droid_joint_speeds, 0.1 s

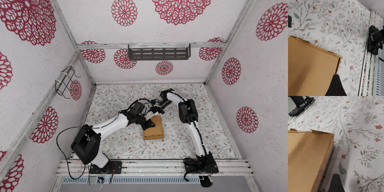R joints 20 151 124 -81 -60 -92, 374 -12 41, -43 76 -49, 90 35 -24, 0. L joints -38 90 59 -25 37 9, 226 -9 138, -3 -75 -66, -86 -32 40, 0. Camera -126 41 891, 63 1 -78, -1 -100 -2

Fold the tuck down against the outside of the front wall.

[0.01, 0.02, 0.05, -0.05, 0.00, -0.02, 1.00, -0.09, -0.13, -0.11, 0.06, -0.12, 0.01, 1.00]
